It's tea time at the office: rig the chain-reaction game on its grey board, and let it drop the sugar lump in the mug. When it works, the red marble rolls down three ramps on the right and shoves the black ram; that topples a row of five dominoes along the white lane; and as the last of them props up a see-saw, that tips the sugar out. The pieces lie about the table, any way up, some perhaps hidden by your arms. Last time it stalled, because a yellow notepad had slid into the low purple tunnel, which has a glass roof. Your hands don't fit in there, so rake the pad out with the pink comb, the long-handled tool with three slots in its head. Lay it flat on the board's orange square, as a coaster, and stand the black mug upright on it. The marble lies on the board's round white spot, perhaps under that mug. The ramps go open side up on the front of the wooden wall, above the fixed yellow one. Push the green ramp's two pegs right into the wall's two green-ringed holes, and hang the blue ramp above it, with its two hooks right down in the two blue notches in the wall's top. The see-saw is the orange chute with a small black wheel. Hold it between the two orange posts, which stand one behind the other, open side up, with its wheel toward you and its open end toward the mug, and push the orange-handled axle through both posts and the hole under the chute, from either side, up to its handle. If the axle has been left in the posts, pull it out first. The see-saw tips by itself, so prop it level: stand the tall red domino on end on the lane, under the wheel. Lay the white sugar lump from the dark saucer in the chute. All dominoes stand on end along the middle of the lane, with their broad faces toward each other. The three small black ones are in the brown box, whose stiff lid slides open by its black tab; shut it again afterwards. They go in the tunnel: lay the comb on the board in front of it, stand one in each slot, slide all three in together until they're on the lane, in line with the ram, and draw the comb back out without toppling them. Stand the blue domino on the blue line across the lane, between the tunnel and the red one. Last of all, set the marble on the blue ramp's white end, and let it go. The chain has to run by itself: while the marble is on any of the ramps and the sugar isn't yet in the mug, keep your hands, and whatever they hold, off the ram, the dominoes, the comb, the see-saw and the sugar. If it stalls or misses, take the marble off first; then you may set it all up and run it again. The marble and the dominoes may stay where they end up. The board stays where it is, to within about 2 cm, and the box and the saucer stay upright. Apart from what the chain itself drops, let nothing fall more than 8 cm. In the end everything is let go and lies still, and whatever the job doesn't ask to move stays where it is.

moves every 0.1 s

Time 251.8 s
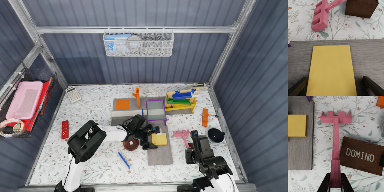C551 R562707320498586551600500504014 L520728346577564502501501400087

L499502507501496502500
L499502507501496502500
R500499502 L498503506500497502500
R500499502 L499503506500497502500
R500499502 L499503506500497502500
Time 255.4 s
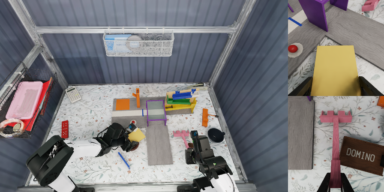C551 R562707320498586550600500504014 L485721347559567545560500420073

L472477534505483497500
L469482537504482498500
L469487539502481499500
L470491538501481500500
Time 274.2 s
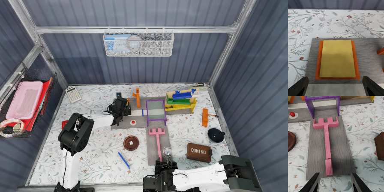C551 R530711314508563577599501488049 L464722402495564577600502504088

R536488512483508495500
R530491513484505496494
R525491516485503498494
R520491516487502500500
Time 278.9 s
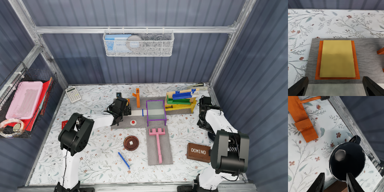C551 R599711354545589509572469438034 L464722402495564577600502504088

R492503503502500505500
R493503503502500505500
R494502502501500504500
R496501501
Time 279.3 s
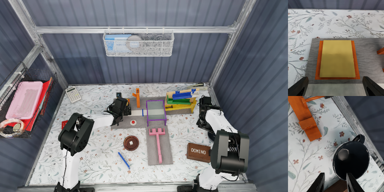C551 R597712355542590510573473438034 L464722402496564577600502504088

R498501500
hold
hold
hold
R501508504502500500500
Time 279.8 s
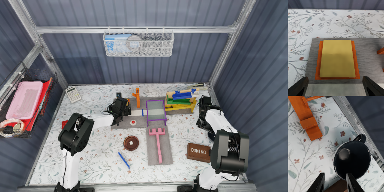C551 R597712355541591510574473438034 L464722402496564577600502504088

R503515507503499499500
R503516508503499499500
R505515508
R507511508
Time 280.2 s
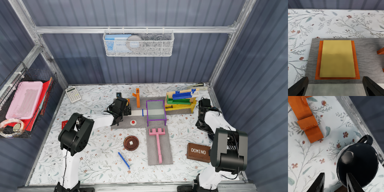C551 R597717356541590511573474437034 L464722402496564577600502504088

R507510507
R505507505
R503507503500499499500
R502507500
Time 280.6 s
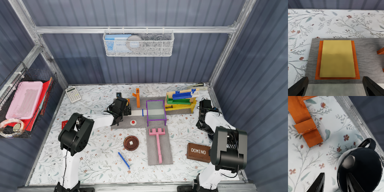C551 R599719357542590512573475437034 L464722402496564577600502504088

R503509497498500500500
R504509496497500500500
R504507497
R502505498
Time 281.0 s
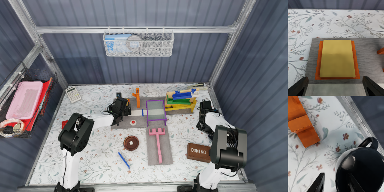C551 R599721355542590510572474436034 L464722402496564577600502504088

R501503499
hold
hold
hold
hold
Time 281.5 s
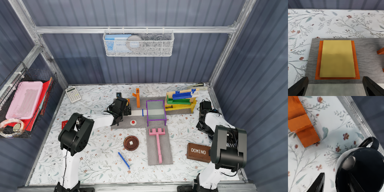C551 R600722355542590510573474437034 L464722402496564577600502504088

hold
hold
hold
hold
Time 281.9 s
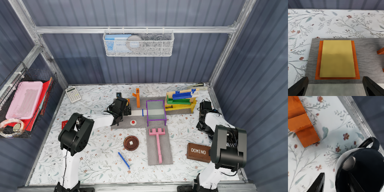C551 R600722355542590510573473437034 L464722402496564577600502504088

R500500500500500500465
R500500500500500500465
R500500500500500500486
R500500499499500500492
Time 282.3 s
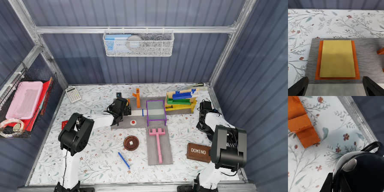C551 R600722356542590511573474437008 L464722402496564577600502504088

R500500499499500500492
R500500499499500500492
R500485498
R500470497
R500470499
R500460504502499498492
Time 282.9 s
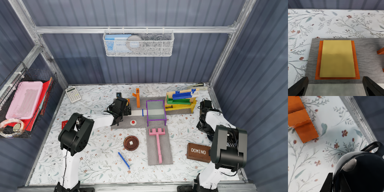C551 R599720354540591507574472439008 L464722402496564577600502504088

R499454506505498497492
R485454502504493497492
R472458497504488496492
R468467494502486496492
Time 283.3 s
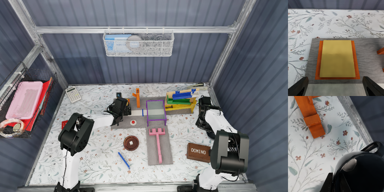C551 R594711355540591512578473444008 L464722402496564577600502504088

R466472494502485496492
R466477493502486496492
R464478493502485496492
R463474497504485496492
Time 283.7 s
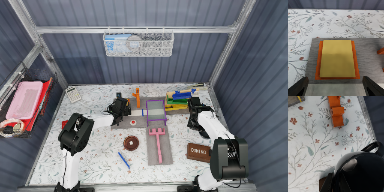C551 R580707354537591518587473458008 L464722402496564577600502504088

R464471500506485497492
R464469503507485497492
R476471504507490497492
R476472505507490498492 L492489508499501499500
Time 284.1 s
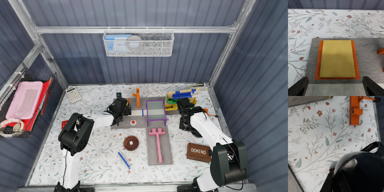C551 R568704353534591524592473472008 L464722402496564576600502504088

R474472504508490498492 L485478515
R467471503508487498492 L481467521498503499500
R472472504508489498492 L480465522
R472474505507489498492 L476462516500502501500
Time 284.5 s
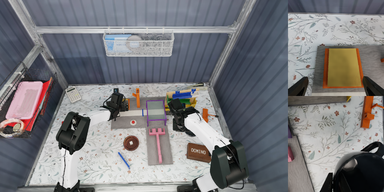C551 R558702353530591529595473485008 L459718407497566575600502503088

R469478505506488498492 L473462508499502503500
R462481504505485497492 L468455505498501503500
R472484504504489497492 L475454507
R472485505504489497492 L473452502501500502500
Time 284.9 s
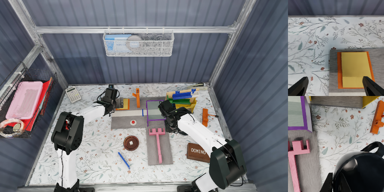C551 R548701352527591532596473498008 L451713409495570572600505503088

R470483505505488498492 L470456495499501504500
R461481505506485498492 L464457491497501505500
R455481504507483500492 L460456487496500505500
R455482505507483501492 L460455484496500505500
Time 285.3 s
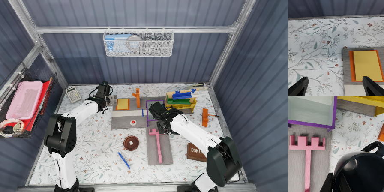C551 R535700351522591536595471514008 L441705406491573568599510503088

R455483506506484502492 L463458480495501506500
R464484508506488503492 L473465483496502504500
R462484507506488504492 L474472478494501504500
R461485505506487503492 L473476471493501504500
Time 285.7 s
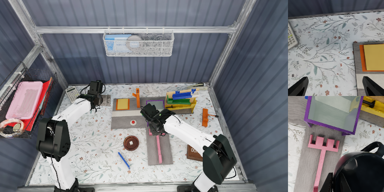C551 R525699351516591539592472527008 L432699401487577562599515502088

R454484504507484503492 L469477464491501505500
R461484505507487504492 L474478470493501504500
R461485505506487504492 L475480467492501504500
R459485505506486504492 L476483463490501504500
